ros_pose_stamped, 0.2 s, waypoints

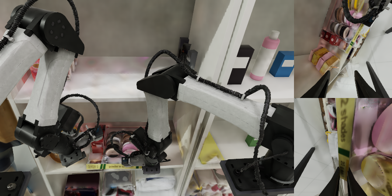R 292 -91 11, 35 0 -94, 94 -3 35, 16. L 252 169 183, 50 -20 -85, -83 -40 -39, 55. Camera -230 13 769, 79 -11 -60, -10 -99 5
right_pose: {position: {x: 0.2918, y: -0.0907, z: 0.0113}, orientation: {x: 0.707, y: 0.685, z: 0.127, w: 0.121}}
right_gripper: {position: 0.0158}
left_pose: {position: {x: 0.2524, y: 0.1692, z: 0.1833}, orientation: {x: -0.791, y: 0.545, z: -0.271, w: 0.063}}
left_gripper: {position: 0.0555}

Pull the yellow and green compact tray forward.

right_pose: {position: {x: 0.2886, y: -0.0961, z: 0.0103}, orientation: {x: 0.709, y: 0.684, z: 0.113, w: 0.126}}
right_gripper: {position: 0.0093}
left_pose: {position: {x: 0.2504, y: 0.1673, z: 0.1527}, orientation: {x: -0.755, y: 0.597, z: -0.260, w: 0.078}}
left_gripper: {position: 0.0542}
